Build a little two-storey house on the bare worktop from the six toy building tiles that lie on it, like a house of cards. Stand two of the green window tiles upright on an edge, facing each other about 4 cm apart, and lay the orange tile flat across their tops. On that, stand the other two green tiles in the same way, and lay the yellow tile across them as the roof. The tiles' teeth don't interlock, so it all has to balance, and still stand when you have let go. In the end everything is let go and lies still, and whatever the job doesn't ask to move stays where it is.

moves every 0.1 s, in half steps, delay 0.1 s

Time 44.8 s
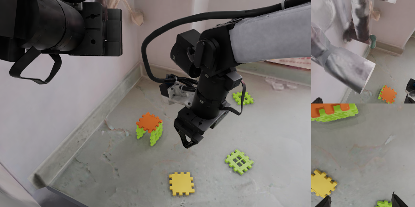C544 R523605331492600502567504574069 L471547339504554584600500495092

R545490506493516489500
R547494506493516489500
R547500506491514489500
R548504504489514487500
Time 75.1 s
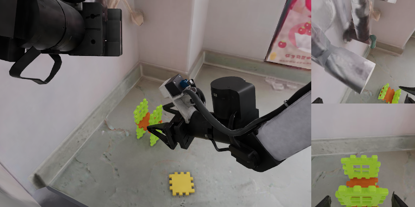C544 R499600341420535548550497587069 L471547339504554584600500495092

R531472483504496500500
R534464479504492498500
R535474463499480488500
R530488449496470480500
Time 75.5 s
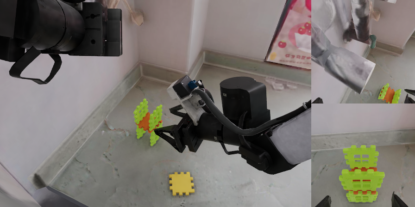C544 R506600337421542544549500587069 L471547339504554584600500495092

R521494440500462478500
R509490441506456479500
R504490446508454479500
R500488452512454479500
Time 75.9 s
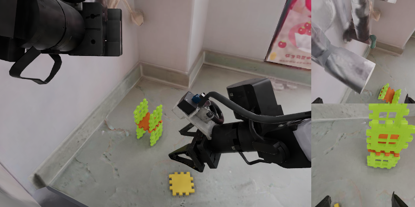C544 R511607325423559526536506593069 L471547339504554584600500495092

R498490456514454479500
R495492460516456481500
R490484479519464490500
R489488487517468493500
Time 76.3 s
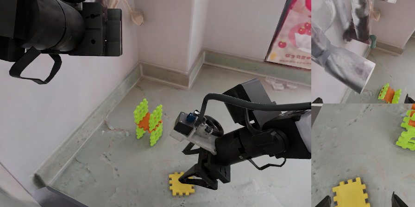C544 R513612315430572507516505599069 L471547339504554584600500495092

R491494491515472491500
R491500489511474489500
R493502493509478489500
R492500501509484493500
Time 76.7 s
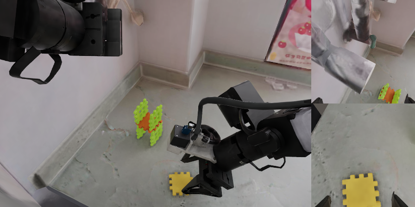C544 R513614311435576501506504600069 L471547339504554584600500495092

R491498507510486497500
R491500509508488497500
R491500509508490499500
R489498511508490499500
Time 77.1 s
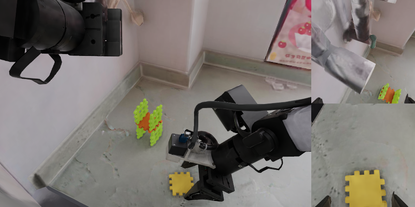C544 R514617310438579498500503600069 L471547339504554584600500495092

R489496511508490501500
R487492511508492501500
R487486511508494503500
R487484511506494503500
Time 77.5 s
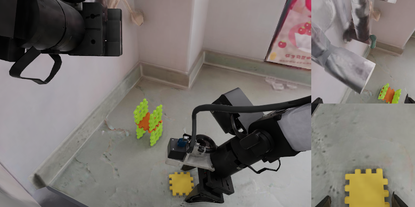C544 R514619309440580497498503600069 L471547339504554584600500495092

R487484513506496503500
R487484513506496505500
R487482513506496505500
R489484511506496503500
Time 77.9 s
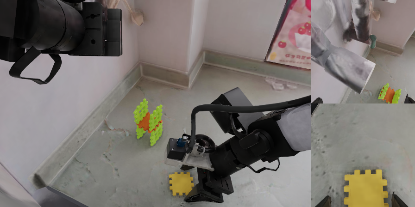C544 R513618310439580497498501600069 L471547339504554584600500495092

R491488507504496504500
R496492500
R498496498
R498496498
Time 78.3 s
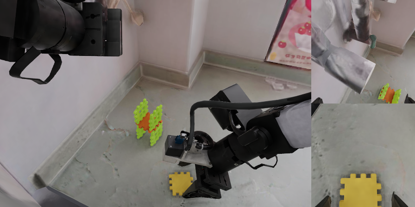C544 R513617311439579498496499600069 L471547339504554584600500495092

hold
hold
hold
R498504500
R500510500
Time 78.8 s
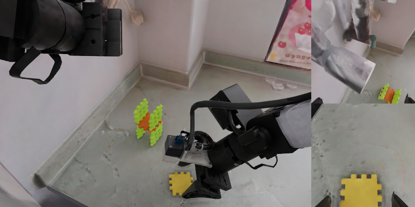C544 R512617311438579498496500600069 L471547339504554584600500495092

R500516498
R502518496
R505524492
R505526490496500496500
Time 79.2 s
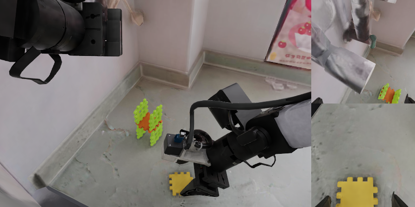C544 R511617312437578500496497600069 L471547339504554584600500495092

R507526487494500497500
R509522485494500497500
R509520487494500497500
R509520487496500496500
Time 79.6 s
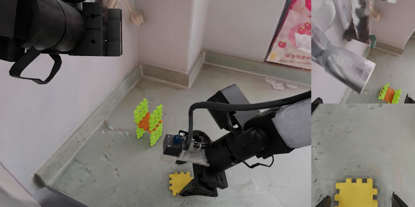C544 R511618313437578499496497600069 L471547339504554584600500495092

R509520487496502496500
R509518487496502496500
R507514489
R504508496
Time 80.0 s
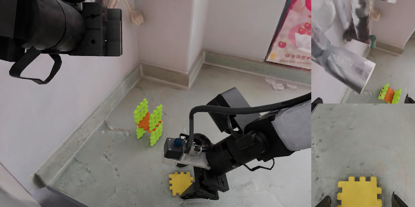C544 R512619311438578498495499600069 L471547339504554584600500495092

R504504498
hold
hold
hold
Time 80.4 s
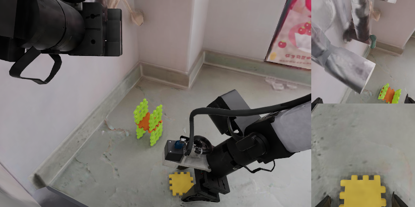C544 R512620311438579497495500600069 L471547339504554584600500495092

hold
hold
hold
R500498502500500500495
R500498502500500500495
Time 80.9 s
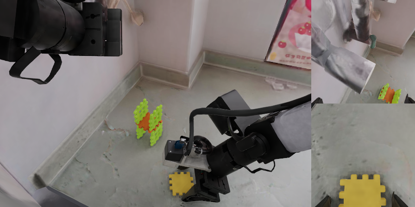C544 R512620311439579498496500600068 L471547339504554584600500495092

R498498502500500500490
R498498502500500500490
R498498502500500500490
R498498502500500500490
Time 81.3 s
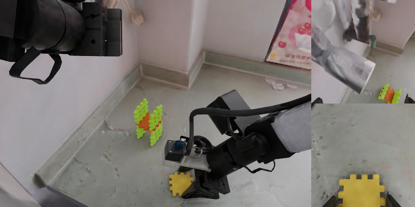C544 R512620311439579498496500600055 L471547339504554584600500495092

R498498502500500500490
R498498502500500500495
R498498502500500500495
R491472515506502505495
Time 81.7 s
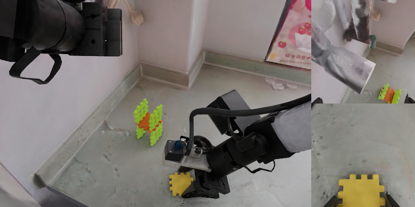C544 R512620311439579498496500600054 L471547339504554584600500495092

R484446527513504509505
R485414539513512511500
R486392547511522511500
R489380559507530511500
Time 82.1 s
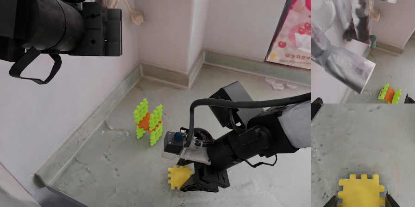C544 R511613313437578501499497600054 L471547339504554584600500495092

R492376569503536512500
R490380579503538510500
R493384583501540508500
R489400585501540508500
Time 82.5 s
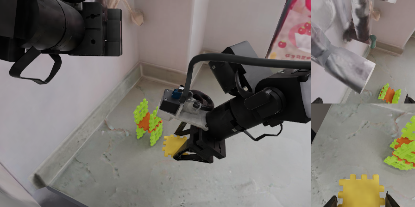C544 R509593323435575513516497599054 L471547339504554584600500495092

R485414586500540506500
R475446584496538502500
R469472583494534498500
R473486566494528498500
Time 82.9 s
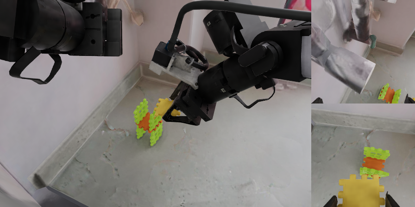C544 R504582336437574524534498594054 L471547339504554584600500495092

R468496551496524496500
R465498541498522496500
R465502537498520496500
R471502535500518498500
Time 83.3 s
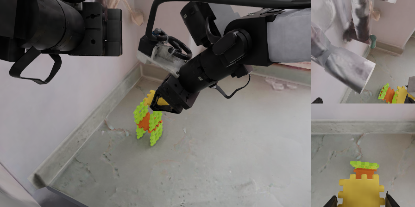C544 R499584342442577527542501591054 L471547339504554584600500495092

R481496532502514500500
R486498523504510500500
R487500517504508500500
R489506513502506498500
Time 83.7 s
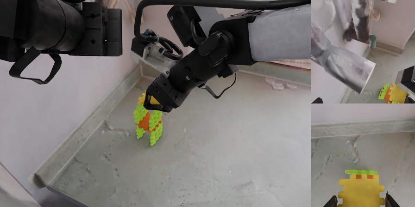C544 R496585344444578529547501588054 L471547339504554584600500495092

R489510511502506498500
R491510513502506498500
R491508511
R493506511
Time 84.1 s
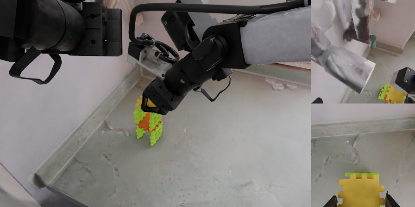C544 R495587344446579529548501588054 L471547339504554584600500495092

R495504508
R497502508
R499502508
R499502508
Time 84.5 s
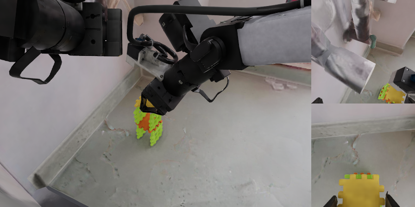C544 R495588344446579530549501587054 L471547339504554584600500495092

R499502508
R498502506
R498502504
hold
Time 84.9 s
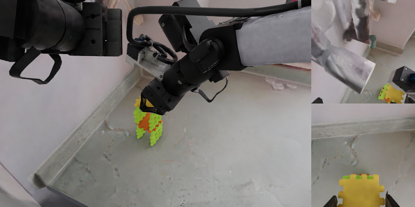C544 R495588345446579531549500587054 L471547339504554584600500495092

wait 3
R500504500500500498500
R500510500498500496500
R498512500
R498510500
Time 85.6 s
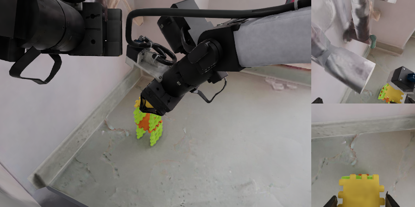C544 R495590345447580530550500587054 L471547339504554584600500495092

R500506500
hold
R502504500
R502506498
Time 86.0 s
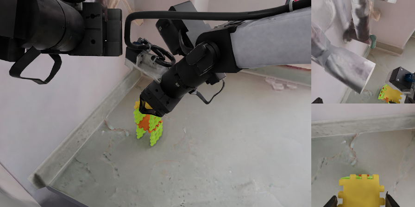C544 R494590345447579530549500587054 L471547339504554584600500495092

R502506498
R502506498
R504506496
R504506498
R504506498
R502506496
R502504498
R502506496
R502504498
R502504498
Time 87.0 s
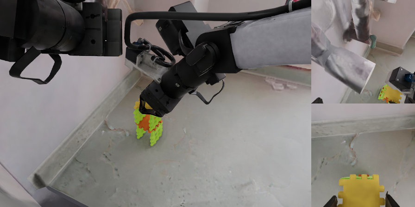C544 R494590345447580530549500587054 L471547339504554584600500495092

hold
hold
R500500500500500500516
R500500500500500500516
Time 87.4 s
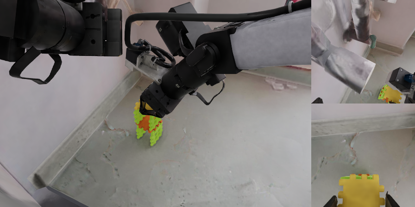C544 R494591345448580530549500587060 L471547339504554584600500495092

R500500500500500500509
hold
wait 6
R495480506504500502507
R489460513508500505507
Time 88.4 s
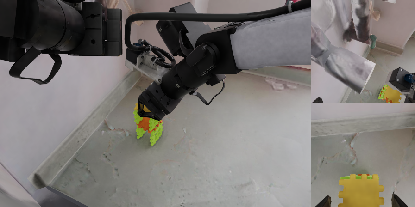C544 R494591345448580530550500587073 L471547339504554584600500495092

R497448514506502505511
R503438516506502505508
R524434504506504505511
R544434492507504507508
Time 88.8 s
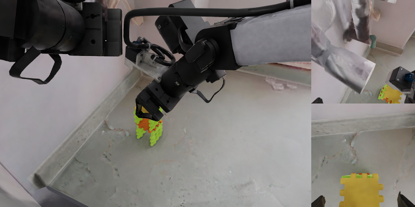C544 R495589344449581529550500587087 L471547339504554584600500495092

R550434478509502507500
R549450464506500505500
R537470459502496504500
R531480463502494504500
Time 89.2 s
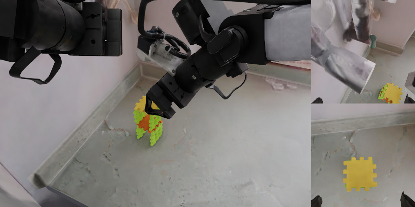C544 R502583341448579532552499585091 L471547339504554584600500495092

R520480478502496504500
R514478479
R510476479502494502500
R510476477
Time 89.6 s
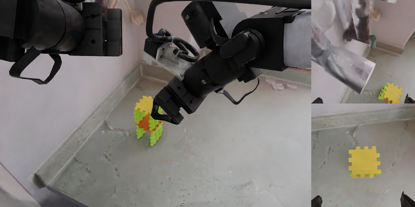C544 R504582337448580532552500586091 L471547339504554584600500495092

R508474479
R508476479502496502500
R508478477
R504478478
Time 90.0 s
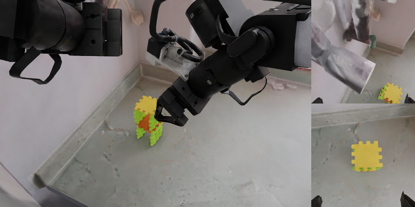C544 R506581334449580531552500586091 L471547339504554584600500495092

R503480484
R503482488
R503486492
R503486492
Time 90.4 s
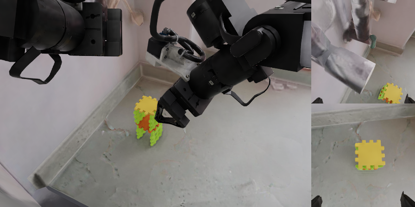C544 R506580333448580531551500586091 L471547339504554584600500495092

R503486492
R503486492
R502486494
R502492496
hold
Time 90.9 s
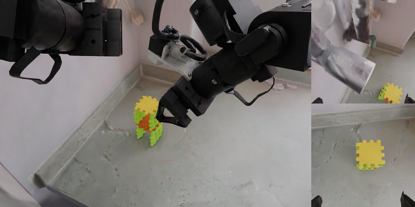C544 R507578332448579531551500586091 L471547339504554584600500495092

hold
hold
hold
hold
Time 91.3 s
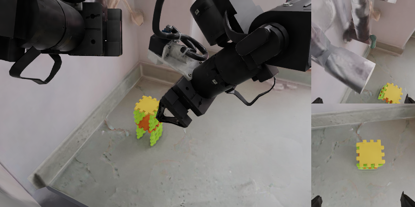C544 R507578332448579531551500586091 L471547339504554584600500495092

hold
hold
hold
hold
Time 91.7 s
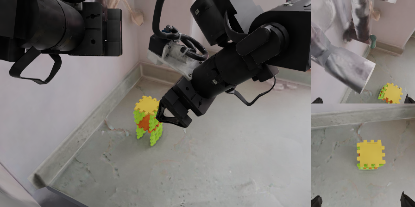C544 R507578332448579531550500586091 L471547339504554584600500495092

hold
hold
hold
hold
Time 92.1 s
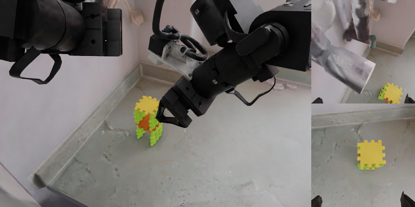C544 R507578332447579531550500587091 L471547339504554584600500495092

done
